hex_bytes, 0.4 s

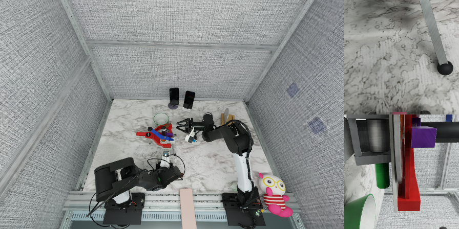R 58 759 502, -100 0 1, 0 -100 -2, 44. L -15 867 309, 10 60 79, 99 0 -13, 38. Camera 882, 2 79 62, 100 -2 0

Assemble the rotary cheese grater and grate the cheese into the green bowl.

8008008008008008008BF7FF8088017F37FA8019CA
